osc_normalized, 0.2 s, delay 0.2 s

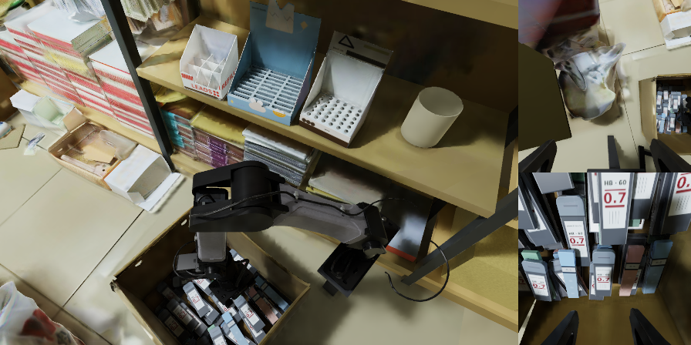R 167 -81 132, -26 2 -97, -7 -100 0, 49. L 276 361 644, 45 0 -89, 0 -100 0, 92. Camera -9 24 1023, 39 -40 -83, -72 -69 0

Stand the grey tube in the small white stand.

[0.004, 0.005, 0.011, 0.002, -0.006, 0.003, -0.07, 0.000, 0.000, 0.000, 0.000, 0.000, 0.000, -1.00]
